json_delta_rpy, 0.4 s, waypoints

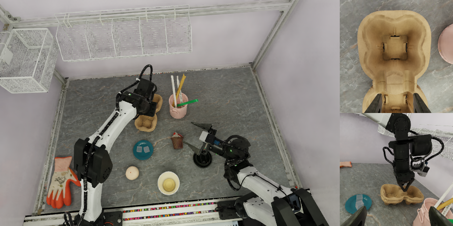R 287 -103 216, 52 85 5, 82 -52 24, 78. L 467 68 98, 33 -11 -94, -32 -95 0, 39. Camera 54 -17 895, 43 -2 -90, -9 -100 -2

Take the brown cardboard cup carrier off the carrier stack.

{"right": {"grip": 0.85}, "left": {"position": {"x": 6.2, "y": 2.6, "z": -20.8}, "rotation": {"roll": 0.0, "pitch": 0.1, "yaw": 0.5}, "grip": 0.41}}
